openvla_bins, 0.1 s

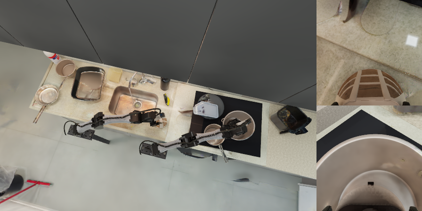R 613 141 1329, 69 -23 69, 51 83 -23, 72. L 15 107 1394, 70 8 71, 19 94 -29, 61. Camera 1477, 0 -30 -95

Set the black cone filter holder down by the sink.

128 127 127 128 128 128 85 128 128 129 128 128 128 57
